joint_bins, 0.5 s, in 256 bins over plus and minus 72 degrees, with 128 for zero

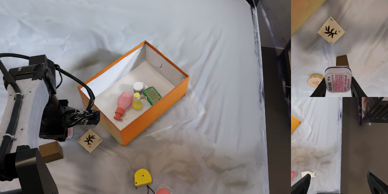R joints -13 77 100 -85 -6 -12, 276 -275 322, 48 0 -88, 2 -100 1, 92. L joints 22 90 71 -73 0 97, 248 331 129, -2 0 -100, -97 -25 2, 37. Camera -13 50 815, 51 9 -85, 17 -98 0

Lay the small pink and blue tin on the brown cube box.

128 128 128 128 128 128 255 146 133 116 145 128 131 40
